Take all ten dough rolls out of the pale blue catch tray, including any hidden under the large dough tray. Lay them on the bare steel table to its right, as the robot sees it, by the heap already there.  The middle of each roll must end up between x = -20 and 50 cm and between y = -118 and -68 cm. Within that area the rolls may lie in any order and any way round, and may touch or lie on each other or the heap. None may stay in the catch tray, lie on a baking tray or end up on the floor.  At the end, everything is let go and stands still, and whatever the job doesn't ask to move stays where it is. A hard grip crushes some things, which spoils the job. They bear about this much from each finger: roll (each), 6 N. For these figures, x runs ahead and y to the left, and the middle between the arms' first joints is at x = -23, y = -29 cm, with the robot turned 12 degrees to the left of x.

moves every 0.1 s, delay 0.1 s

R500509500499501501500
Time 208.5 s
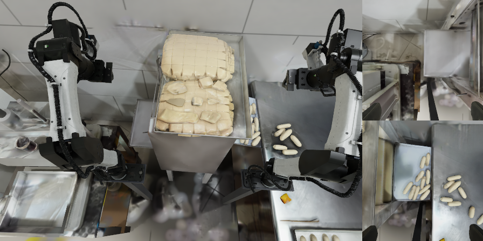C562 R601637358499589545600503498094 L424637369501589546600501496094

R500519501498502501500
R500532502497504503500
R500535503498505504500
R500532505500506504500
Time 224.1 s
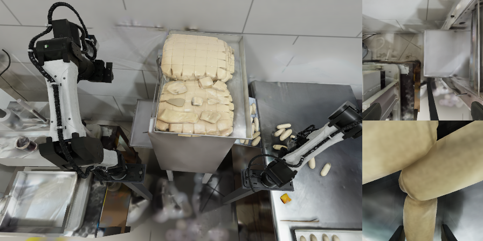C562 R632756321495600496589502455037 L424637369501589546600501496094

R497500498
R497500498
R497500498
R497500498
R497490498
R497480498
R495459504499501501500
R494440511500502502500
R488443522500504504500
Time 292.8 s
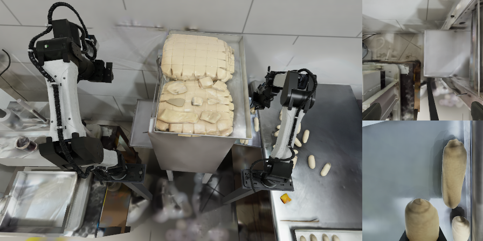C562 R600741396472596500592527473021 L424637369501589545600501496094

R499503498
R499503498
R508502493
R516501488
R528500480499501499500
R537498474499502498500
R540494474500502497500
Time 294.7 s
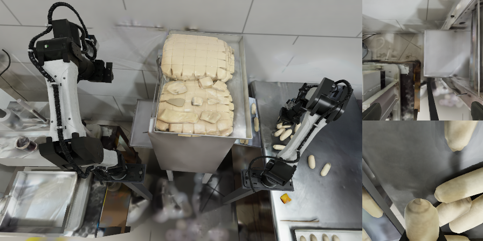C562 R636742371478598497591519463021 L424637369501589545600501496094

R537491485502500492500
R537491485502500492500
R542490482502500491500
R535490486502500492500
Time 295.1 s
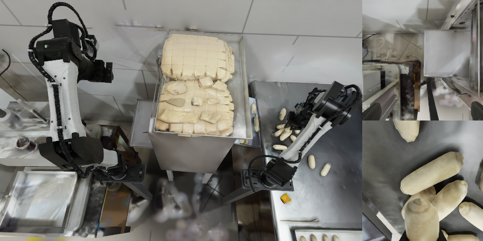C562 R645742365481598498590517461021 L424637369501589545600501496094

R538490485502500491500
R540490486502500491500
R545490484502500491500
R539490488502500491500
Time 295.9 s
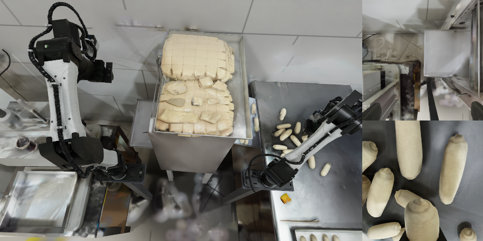C562 R665741353490599500590509457021 L424637369501589545600501496094

R544508474498500494500
R532513478497499496500
R522522482497499498500
R516525487497499498500
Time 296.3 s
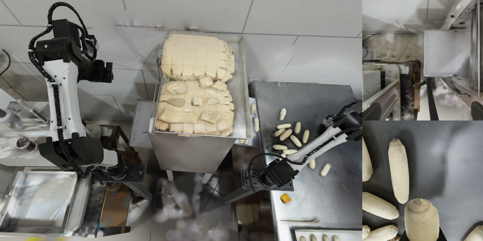C562 R678741346495600500589505454021 L424637369501589545600501496094

R515525490498499497500
R512524493498499497500
R511521495499499496500
R511518498500499496500
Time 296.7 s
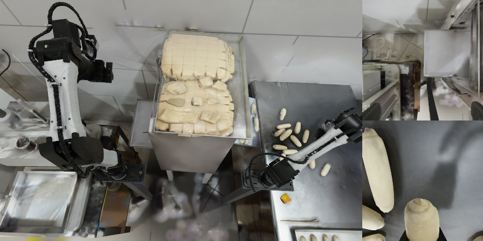C562 R680748343493600499589505455021 L424637369501589545600501496094

R509516498500499496500
R509513498499500497500
R509513498499500497500
R508513498499500497500
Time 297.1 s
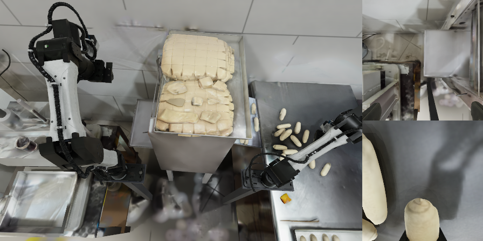C562 R681751343494600499589505455021 L424637369501589545600501496094

R506514497499500497500
R506512497499500497500
R506509497499500497500
R506507497499500497500
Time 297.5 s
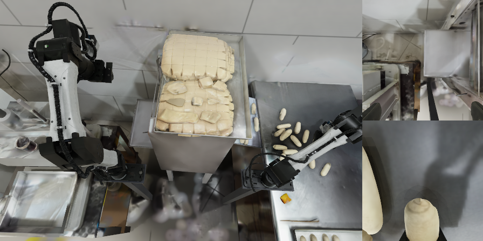C562 R681753344494600499589505455021 L424637369501589545600501496094

R506506497
R506506497
R505507497499500497520
R504507497499500498520
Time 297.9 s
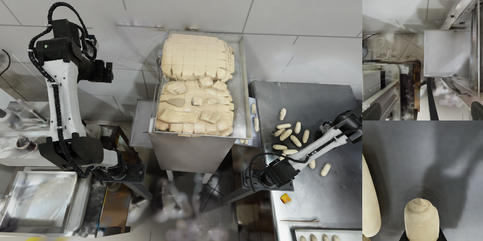C562 R681754344495600499589504455025 L424637369501589545600501496094

R503505497499500499512
R501504497
R501502499
hold
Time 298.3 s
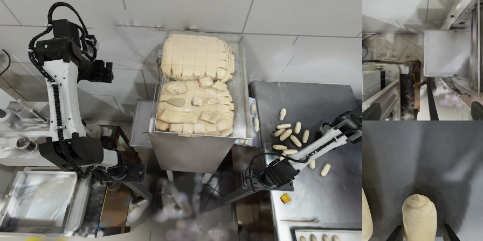C562 R682755343496600498589503455041 L424637369501589545600501496094

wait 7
R499491500
R499481500
R494463504501499501500
R488444508501497502500
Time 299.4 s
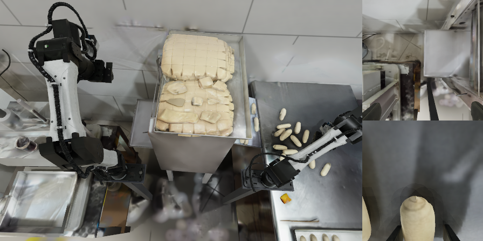C562 R682755343496600498589502455041 L424637369501589545600501496094

R478440516501496502519
R470445522501495503519
R458459527501494505510
R449475527500494507500
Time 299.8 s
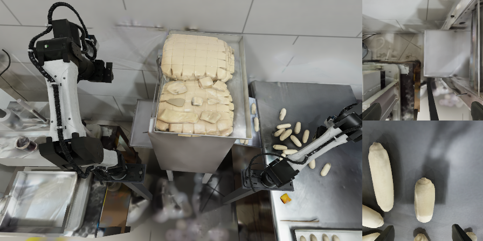C562 R681742347499600499591501459059 L424637369501589545600501496094

R446482525500496508500
R449483527502497508500
R452481529503497507500
R453479531504497507500
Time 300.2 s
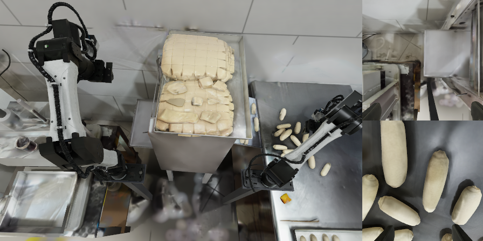C562 R668742355494600497594504467059 L424637369501589545600501496094

R452479531504497508500
R451479530504497508500
R450480529504497509500
R450480529503496509500
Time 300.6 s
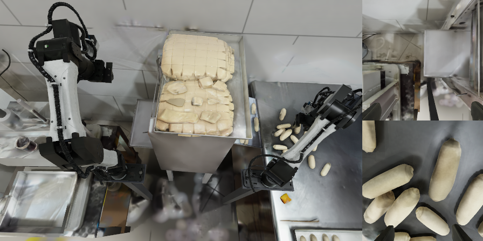C562 R657741366491600499596508473059 L424637369501589545600501496094

R450479529503496509500
R451479529503496509500
R453479531504496508500
R454479532504497508500
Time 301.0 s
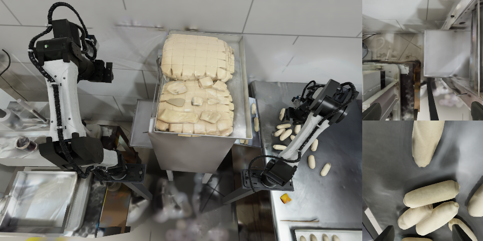C562 R645741374486599499597513481059 L424637369501589545600501496094

R453481531503497508500
R452482530502497509500
R450485528501497509500
R449489525500497510500
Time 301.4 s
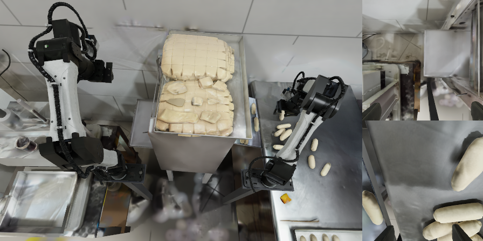C562 R635737386484599503598516488059 L424637369501589545600501496094

R448494522498498510500
R447499519497498510500
R449501517496499510500
R454500513496499509500
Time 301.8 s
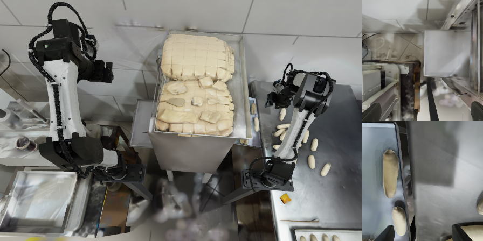C562 R623736397481598505598519495059 L424637369501589545600501496094

R460502509496500509500
R466504505496501508500
R470506502496501508500
R473505500496501507500
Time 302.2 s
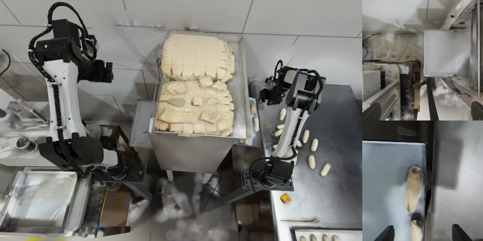C562 R615738402478598504598522497059 L424637369501589545600501496094

R476505498497501506500
R479504497497501506500
R481505497497501506500
R483506497498501506500
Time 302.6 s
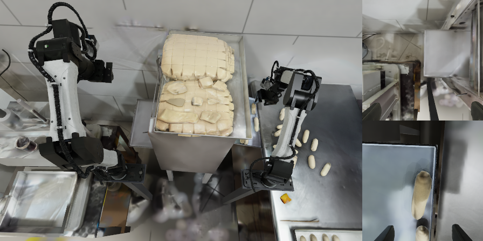C562 R612740403477597503597523497059 L424637369501589545600501496094

R484503498498501505500
R485500499499501505500
R485498500499501505500
R486498500499501505500
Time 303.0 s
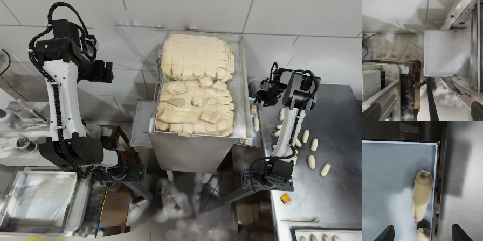C562 R612741402477597502597523497059 L424637369501589545600501496094

R486498500499501505500
R486498500499501505500
R486501499499501504500
R489505498499500503500
R493507498
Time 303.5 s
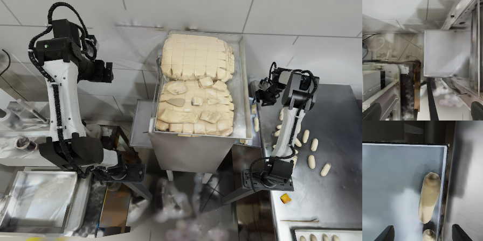C562 R609741403474597502596526496059 L424637369501589545600501496094

R497506497
R499504498
hold
hold
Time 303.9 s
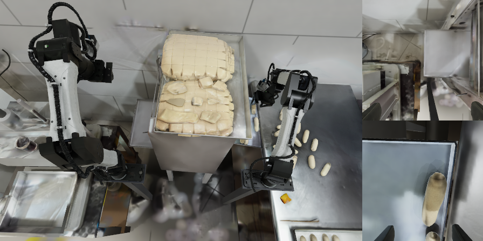C562 R607743403473596501596527496059 L424637369501589545600501496094

hold
R499505503501501500500
R497510505502501500500
R496514505
R495516504
R496511503
R497509503
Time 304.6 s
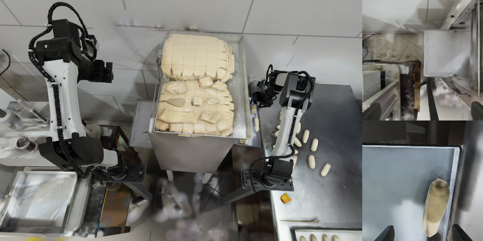C562 R606746403473596502596528495059 L424637369501589545600501496094

R498508503
R499508502
R498508501
R498508501
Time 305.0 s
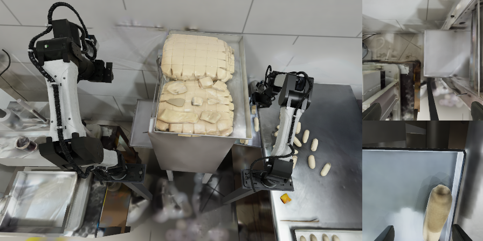C562 R606748404473596503596527495059 L424637369501589545600501496094

R498506499
R498504497499500500500
R498502497
R498502496
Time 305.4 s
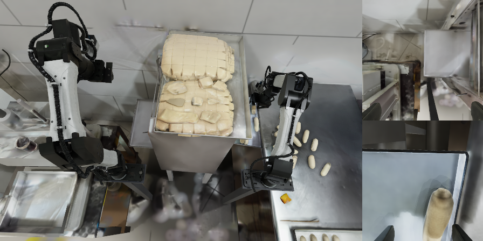C562 R606749404473596503596527495059 L424637369501589545600501496094

R498502496499500500485
R499502496499499500485
R499502496499499500492
R499502496
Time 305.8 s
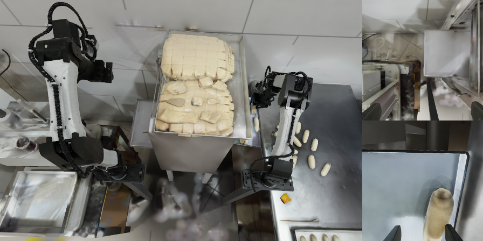C562 R605749404473596503596527495045 L424637369501589545600501496094

R499502496
R499502496
R499502497499500500484
R499502497499500500484
R499501498499500500492
